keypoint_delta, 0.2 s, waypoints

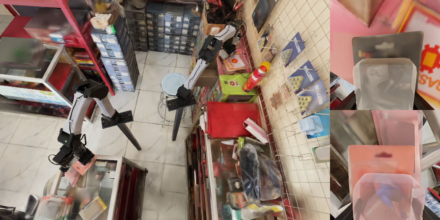R -452 937 128, -15 97 -17, -82 -2 57, 73. L 458 929 895, 20 97 14, 58 0 -82, 69. Camera 1313, 0 91 41, 100 0 0

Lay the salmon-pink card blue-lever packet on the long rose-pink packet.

R465492502505496500503498474 L500501501497499504503500495
